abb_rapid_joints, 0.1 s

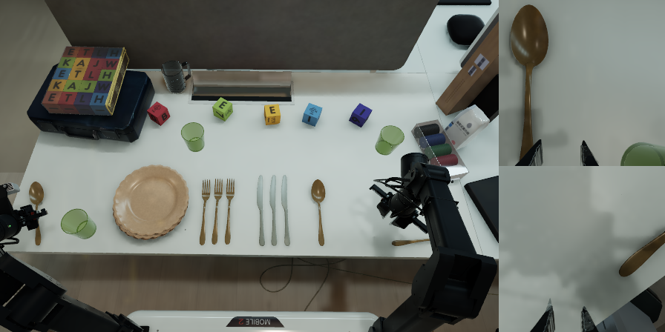R joints -12 101 79 -67 0 35, 318 -362 74, -3 -1 -100, -72 -70 3, 16. L joints 56 102 77 -40 28 33, 288 610 99, 57 6 -82, 29 -95 13, 24. Camera -2 4 958, 47 2 -88, 3 -100 -1
T_ROB_R: MoveAbsJ [-12.1,100.7,78.9,-67.1,0.5,35.0], vmax, fine, tool0;
T_ROB_R: g_MoveTo 16.5;
T_ROB_L: MoveAbsJ [56.5,102.2,76.8,-40.1,28.1,33.0], vmax, fine, tool0;
T_ROB_L: g_MoveTo 24.1;

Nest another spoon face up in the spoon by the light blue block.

T_ROB_R: MoveAbsJ [-25.3,100.1,78.1,-65.6,-0.3,42.2], vmax, fine, tool0;
T_ROB_R: g_MoveTo 17.4;
T_ROB_L: MoveAbsJ [57.5,116.5,93.4,-48.1,27.2,35.3], vmax, fine, tool0;
T_ROB_L: g_MoveTo 24.4;
